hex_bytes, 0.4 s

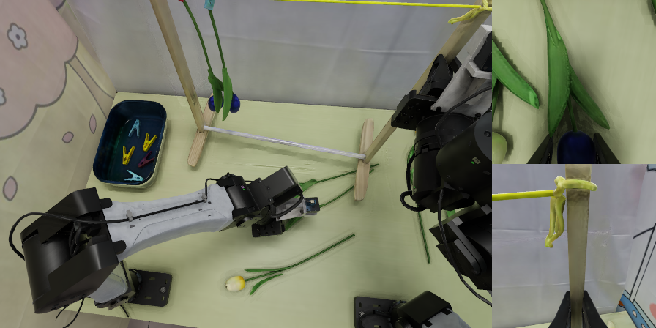R 252 318 263, 26 2 96, 96 -4 -26, 12. L 43 693 131, 34 94 4, 7 1 -100, 39. Camera 718, -4 93 37, 100 4 0

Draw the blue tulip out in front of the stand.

800800800800800800FFF5D58E574377A7FD9939E8
